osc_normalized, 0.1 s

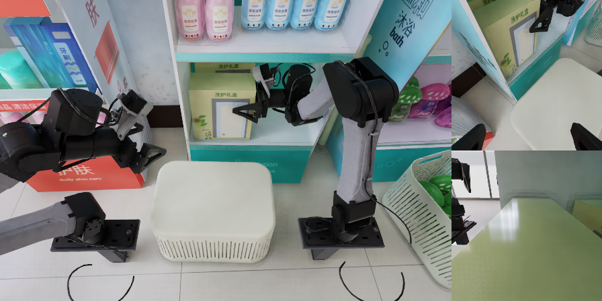R 356 -51 162, -1 100 0, 100 1 1, 91. L 145 160 233, 53 -61 -59, -76 -65 -1, 92. Camera -245 -2 724, 59 -2 -81, -2 -100 2

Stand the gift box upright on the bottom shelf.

[0.026, -0.030, 0.008, 0.001, -0.012, -0.024, -0.99, 0.000, 0.000, 0.000, 0.000, 0.000, 0.000, -1.00]
